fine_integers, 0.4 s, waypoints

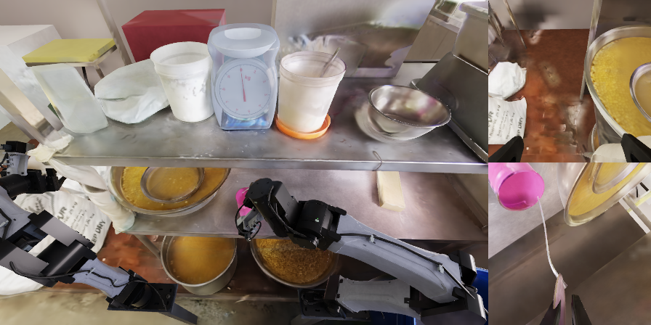R 233 -56 318, 83 33 -45, 0 81 59, 10. L 273 584 324, 85 1 -53, 0 -100 -1, 92. Camera -117 -51 810, 67 4 -74, 4 -100 -3
23334,-5571,31777,3637,20828,6833,1050,27295,58410,32420,-27366,1,-15252,9200

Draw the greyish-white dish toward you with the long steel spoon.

23273,-5984,33027,4114,20504,7093,0,27295,58397,32431,-27367,3,-15259,9200
